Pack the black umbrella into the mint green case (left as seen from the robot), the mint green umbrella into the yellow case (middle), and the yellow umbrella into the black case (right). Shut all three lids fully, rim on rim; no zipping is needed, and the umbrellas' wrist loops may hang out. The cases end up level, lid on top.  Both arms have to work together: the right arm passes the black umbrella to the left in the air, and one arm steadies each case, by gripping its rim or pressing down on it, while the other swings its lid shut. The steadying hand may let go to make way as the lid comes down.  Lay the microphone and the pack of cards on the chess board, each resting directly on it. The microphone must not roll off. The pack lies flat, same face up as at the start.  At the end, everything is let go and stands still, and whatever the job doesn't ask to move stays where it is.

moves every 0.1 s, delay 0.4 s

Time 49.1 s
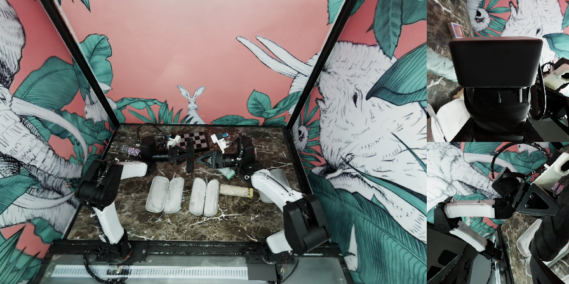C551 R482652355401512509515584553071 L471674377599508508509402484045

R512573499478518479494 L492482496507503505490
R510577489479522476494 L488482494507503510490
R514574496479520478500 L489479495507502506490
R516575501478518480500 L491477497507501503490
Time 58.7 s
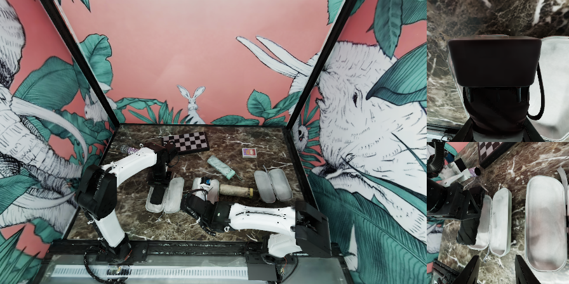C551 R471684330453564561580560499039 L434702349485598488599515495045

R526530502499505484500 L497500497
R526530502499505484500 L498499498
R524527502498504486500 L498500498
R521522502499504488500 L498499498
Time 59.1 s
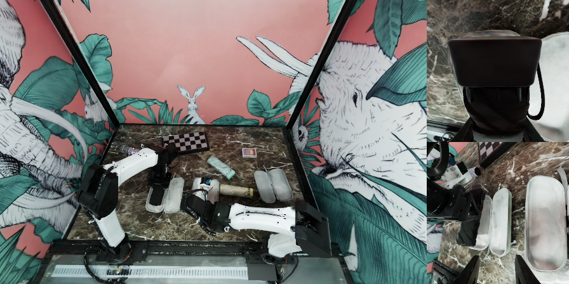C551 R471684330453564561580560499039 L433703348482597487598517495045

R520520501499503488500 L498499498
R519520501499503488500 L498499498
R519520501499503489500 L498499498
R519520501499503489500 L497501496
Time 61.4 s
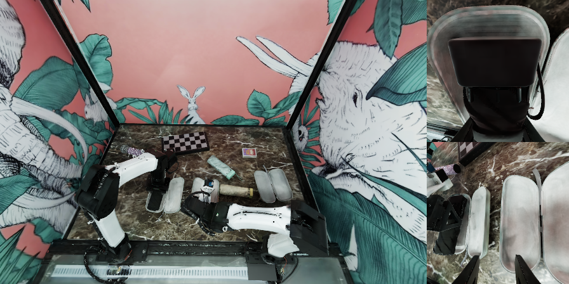C551 R478691330464570561587548495039 L431709345480597485598519494045

R499498501 L502506510503502492490
R499498501 L502506508504502491490
R498498500 L502506508506502490490
R498498500 L503504508506502490490
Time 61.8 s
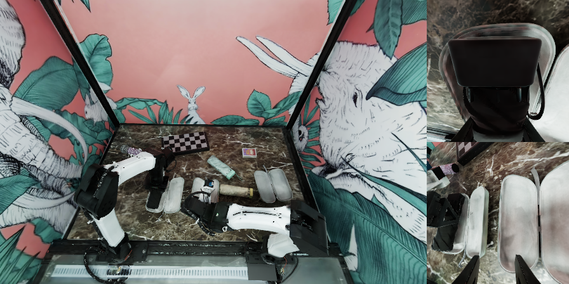C551 R478692330465571561588548495039 L429709347483597486598517494045

R498498500 L503502508508502490490
R498498500 L503502508510502490490
R498498500 L504502507510501490490
R498498500 L504503507510501490490
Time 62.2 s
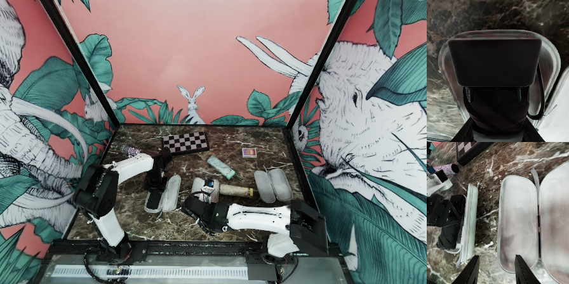C551 R478692330465571561588548495039 L428713347487598487599513494045

R498498500 L503504507509501491490
R499498500 L503503506509501491490
R499498501 L503504507507501493490
L504506507506501494490
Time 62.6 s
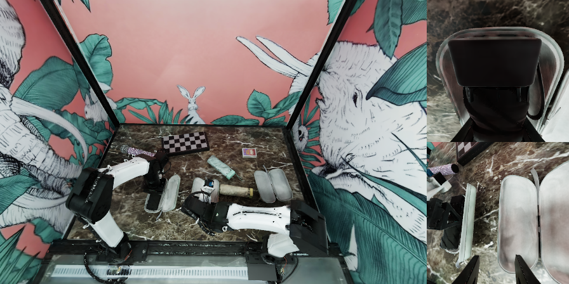C551 R478692330465571561588548495039 L428715347492599493600508494045

L504506507504501495490
L503508507504502495490
L500500500500500500490
L500500500
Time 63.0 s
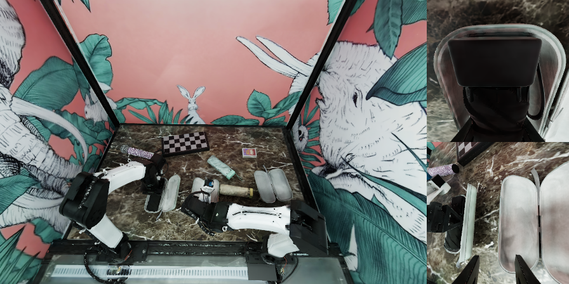C551 R478692330465571561588548495039 L427716347496600499600503494045

hold
L499500502
L499500502501500500507
L499501502
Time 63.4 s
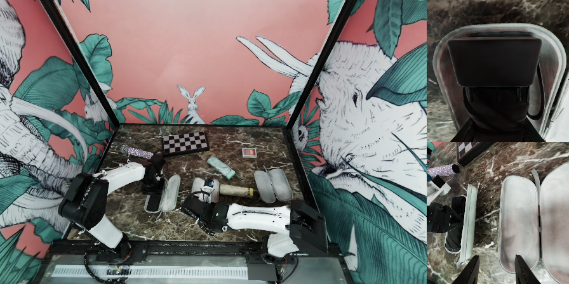C551 R478691331465571561588548495039 L427716347497600500600503494045

L499501502501500500514
L499501502501500500508
L500486502501500500506
L501471502
L502465504
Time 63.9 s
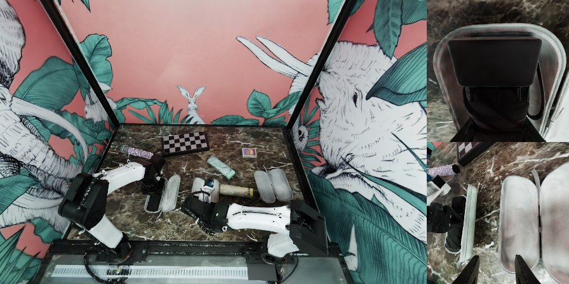C551 R478691331465571561588548495039 L427716347497600500600503494048

L503460507507503496500
L503462505510507495500
L502469503514512493500
L502475505517516492500
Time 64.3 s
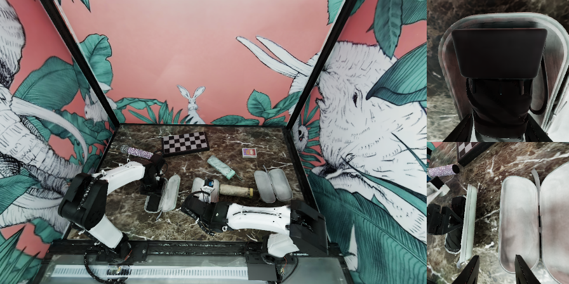C551 R478691331465571561588548495039 L427713346496600497600504494056

R485500499500500501483 L500485505517518492492
R470502499500500501483 L500491507517519491492
R468503499500501500491 L501494511515515492500
R466509497500500499484 L502494513516515491489
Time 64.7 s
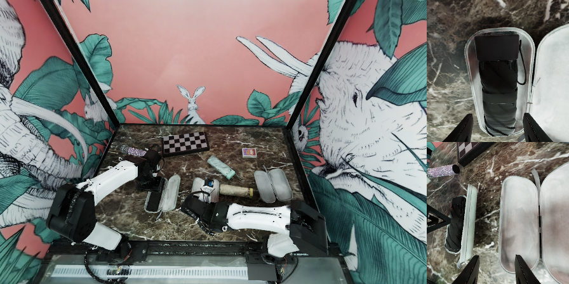C551 R478691331465571561588548495039 L427704346498600505600502491056

R466512496500501499484 L502493514518516490489
R469513497501501499494 L502493513517515490494
R479525497 L502492514518517490488
R491535497 L502492516519518490488
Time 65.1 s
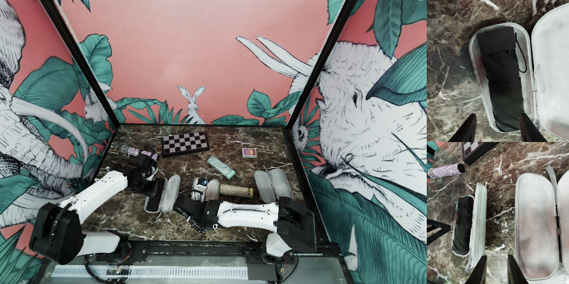C551 R470691332464570561587549494017 L424702344504598518597500476046

R497536497 L502493515518517491494
R501540496 L503492514519517491488
R502536495 L504491515520518491488
R502533495 L503491515519517491493
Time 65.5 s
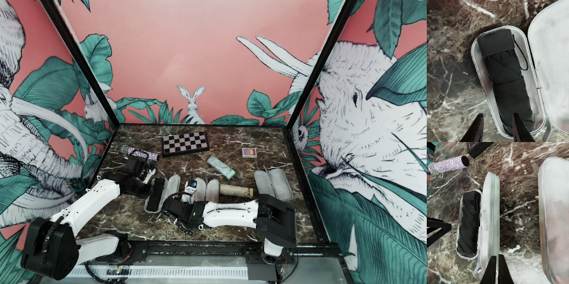C551 R460695331464570561587549494002 L421702344511596526594498467032

R503524495 L506489515516514493500
R503516495 L505490516518516492492
R504511495 L503492514520517492492
R505510495 L502493513518514492500
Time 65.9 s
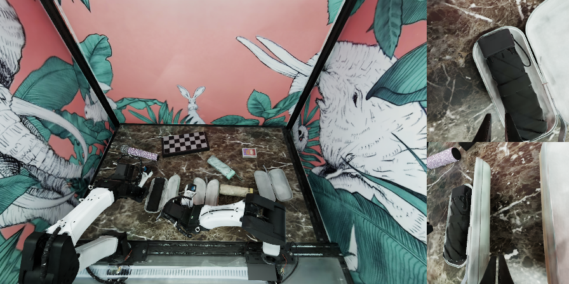C551 R459705332465570562586550493002 L418704344521591535590496456015

R506512494500499496500 L506492514516513494500
R507512494500499496500 L509491516515512495500
R507513494500499496500 L507494515513509496500
R507513494500499496500 L506497512512508496500
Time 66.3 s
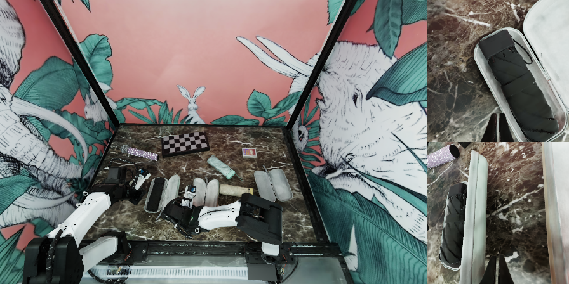C551 R458707332463569562585551493002 L416706344528587539585496448003

R508513494500499495500 L505498512511507496500
R508513494500499495500 L505497512510506496500
R508513494500499495500 L505494513510505496500
R508513494500499495500 L505491513509505496500
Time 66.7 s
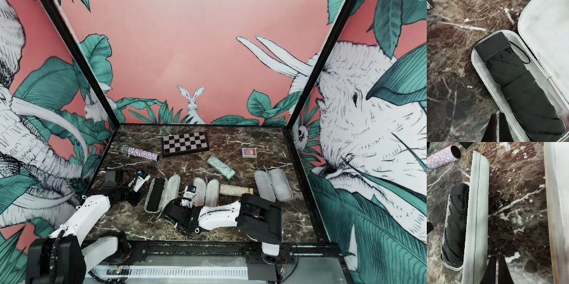C551 R458707332463569563585552493002 L416707344533584543581497442003

R509513494500499495500 L505490512509504497500
R509513494499499495500 L505490511508504497500
R507512495499499495500 L505490511508504497500
R506511495500499496500 L505490511508504497500
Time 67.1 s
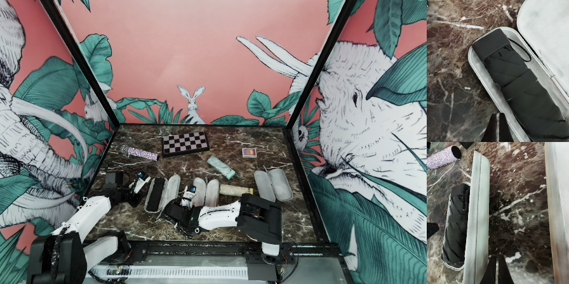C551 R458707332463568563585552493002 L416709345535583543580498440003

R506510495500499496500 L505490511508504497500
R506510495500499496500 L505491511508504497500
R506510496500499496500 L505491511508504497500
R506510496500500496500 L505491511508504497500
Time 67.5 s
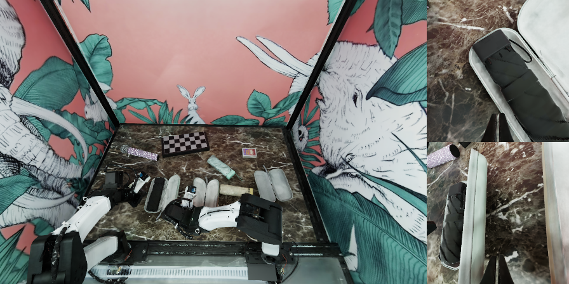C551 R458708332463569563585552493002 L416709345535583544580498440003

R506510496500500496500 L505491510508504497500
R506510496500500496500 L505491510507504497500
R506509496499499496500 L504492508506503497500
R506509496499499496500 L503493507505503497500
R506508496499499497500 L503493507505502498500
R506508496499499497500 L503493507505502498500
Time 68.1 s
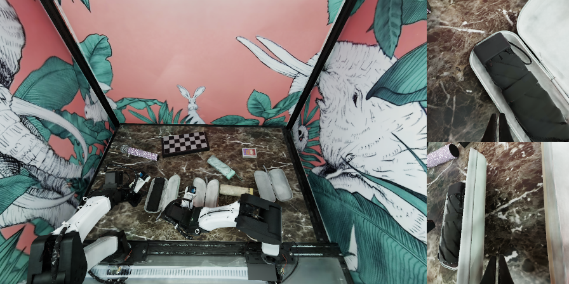C551 R458708332464569563586551493002 L416709345535582545580499440003

R506508496499499497500 L503493507505502498500
R505507497499499497500 L503493507505502498500
R504507497 L503493507505502498500
R504506497 L503493507505502498500
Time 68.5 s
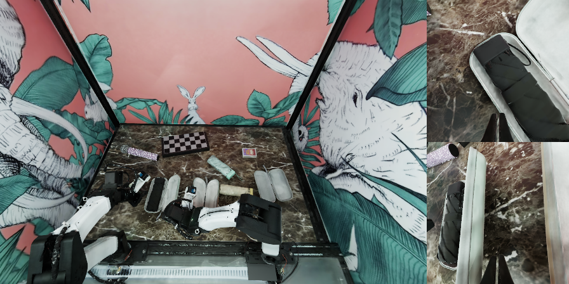C551 R458708332464569563586551493002 L417708346536581545579498439003

R503506497 L503493507505502498500
R503506497 L503494506505502498500
R503505497 L502495505504502499500
R503506497 L501497503
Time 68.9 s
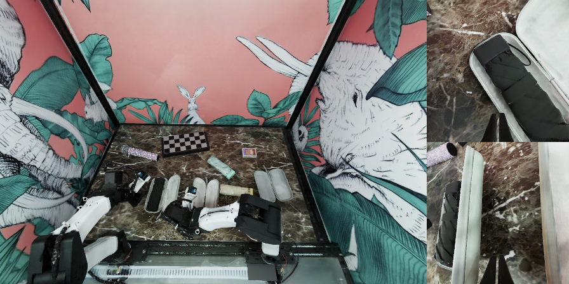C551 R459709332464569563586550493002 L417708346537581545579498439003

R503506497 L500498502
R503506497
R503506497
R503505497 L501502501
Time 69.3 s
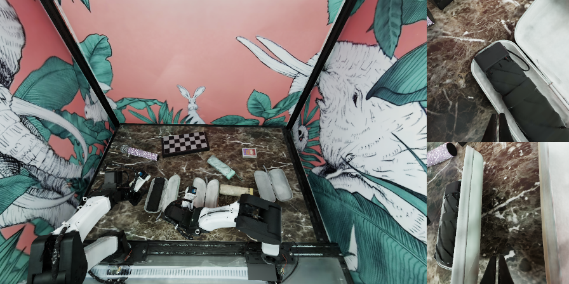C551 R459709332464569563586550493002 L417707347538579547578499438003

R503505497 L501505502500499500500
R503504498 L502507502
R502503498 L502509501
R502503499 L501509501
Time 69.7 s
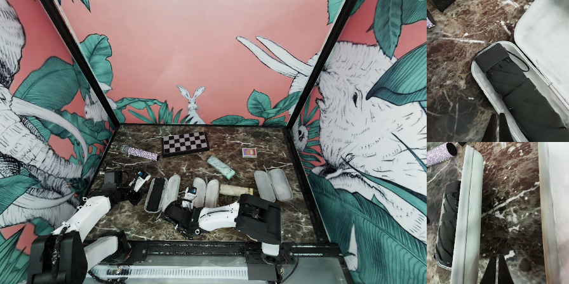C551 R459709331464569563586550493002 L417707347539579548578500437003

R501502499 L501508501
R501502499 L501509501
R501502499 L501509501
R501502499 L501509501
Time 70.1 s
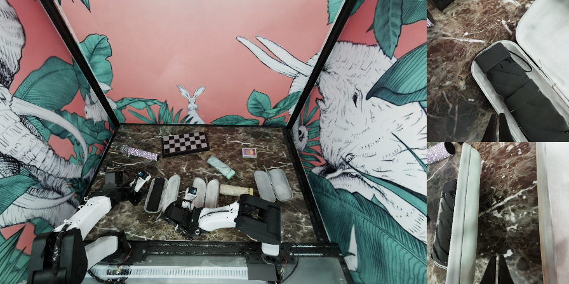C551 R459709331465570562587549493002 L417708348539579548578500437003

R501502499 L501509501
R501502499 L501510501
R501502499 L501509501
R501502499 L501510500
